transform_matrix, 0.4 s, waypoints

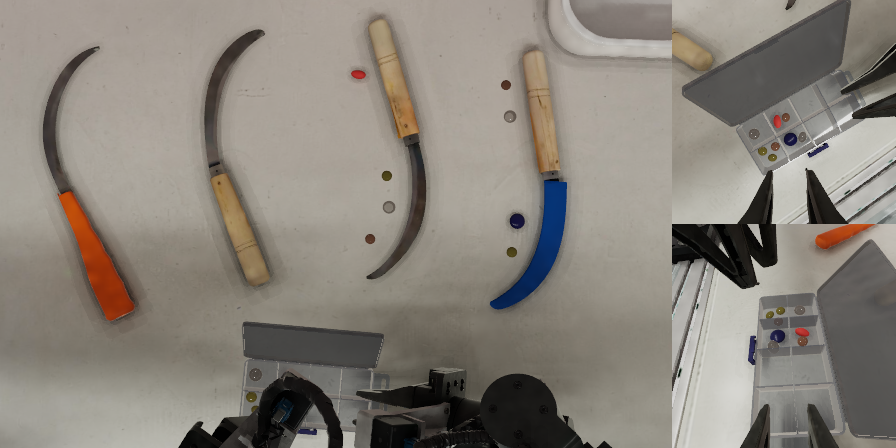R 135 -55 34, 8 84 -54, 99 -11 -2, 25. L 127 42 84, 31 -30 -90, -56 -82 7, 24. Camera 277 0 676, 7 -3 -100, 0 -100 4
right matrix: 0.076 0.994 0.077 0.135 0.532 -0.106 0.840 -0.055 0.843 -0.023 -0.537 0.034; gripper: 0.025
left matrix: 0.764 -0.563 0.314 0.127 -0.485 -0.823 -0.296 0.042 0.425 0.074 -0.902 0.084; gripper: 0.024

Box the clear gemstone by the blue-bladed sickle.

right matrix: 0.032 0.996 0.078 0.172 0.593 -0.082 0.801 -0.086 0.804 0.021 -0.594 0.103; gripper: 0.024
left matrix: 0.500 -0.826 0.261 0.134 -0.620 -0.552 -0.558 0.049 0.604 0.117 -0.788 0.092
